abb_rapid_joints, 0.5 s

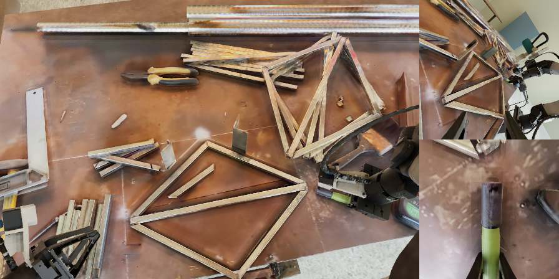R joints -50 94 52 -48 -9 -101, 189 -411 15, 11 10 -99, 78 -63 3, 19. L joints 11 72 21 14 71 -17, 266 117 135, 43 -88 -19, -49 -40 78, 42. Camera 91 -43 702, 44 -15 -88, -33 -95 0
T_ROB_R: MoveAbsJ [-49.5,94.4,51.9,-47.6,-8.8,-100.8], vmax, fine, tool0;
T_ROB_R: g_MoveTo 18.9;
T_ROB_L: MoveAbsJ [10.6,71.5,20.7,14.4,71.2,-17.1], vmax, fine, tool0;
T_ROB_L: g_MoveTo 42.1;

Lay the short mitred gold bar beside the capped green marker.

T_ROB_R: MoveAbsJ [-48.5,95.3,52.4,-48.9,-7.6,-99.4], vmax, fine, tool0;
T_ROB_R: g_MoveTo 41.6;
T_ROB_L: MoveAbsJ [11.0,70.9,21.6,12.0,72.7,-16.0], vmax, fine, tool0;
T_ROB_L: g_MoveTo 43.0;
